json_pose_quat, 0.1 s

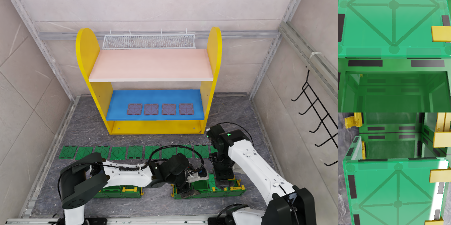R 166 -248 134, -9 -1 -100, -100 -4 9, 93. L 156 -164 79, 3 -75 -67, -100 -4 0, 81. Camera -123 -52 888, 64 0 -77, -1 -100 -1
{"right": {"position": [0.166, -0.248, 0.134], "rotation": [0.034, 0.720, -0.693, -0.029], "gripper": 0.093}, "left": {"position": [0.156, -0.164, 0.079], "rotation": [0.283, 0.658, -0.632, 0.295], "gripper": 0.081}}

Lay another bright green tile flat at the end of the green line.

{"right": {"position": [0.170, -0.249, 0.113], "rotation": [0.017, 0.724, -0.689, -0.023]}, "left": {"rotation": [0.283, 0.659, -0.632, 0.295], "gripper": 0.068}}
